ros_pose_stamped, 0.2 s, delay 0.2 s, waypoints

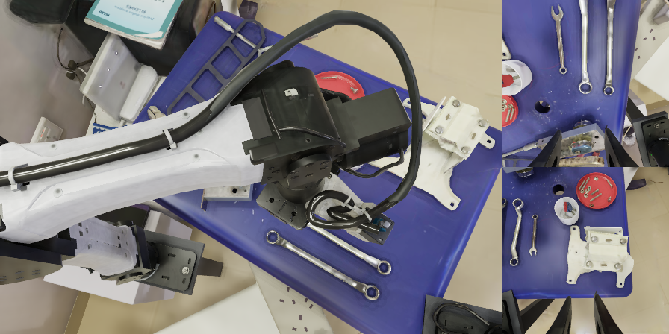R 256 -233 208, 18 56 -81, 95 -33 -1, 20. L 138 39 166, -3 -8 -100, -94 35 0, 39. Camera 24 35 663, 28 17 -95, 22 -97 -10
right_pose: {position: {x: 0.2557, y: -0.2328, z: 0.2079}, orientation: {x: -0.776, y: -0.550, z: -0.247, w: 0.184}}
right_gripper: {position: 0.0201}
left_pose: {position: {x: 0.1378, y: 0.0390, z: 0.1660}, orientation: {x: 0.568, y: -0.822, z: 0.024, w: 0.034}}
left_gripper: {position: 0.0389}

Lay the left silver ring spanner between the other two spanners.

right_pose: {position: {x: 0.2559, y: -0.2323, z: 0.2087}, orientation: {x: -0.776, y: -0.550, z: -0.247, w: 0.184}}
right_gripper: {position: 0.0202}
left_pose: {position: {x: 0.1378, y: 0.0378, z: 0.1578}, orientation: {x: 0.575, y: -0.817, z: 0.011, w: 0.031}}
left_gripper: {position: 0.0385}
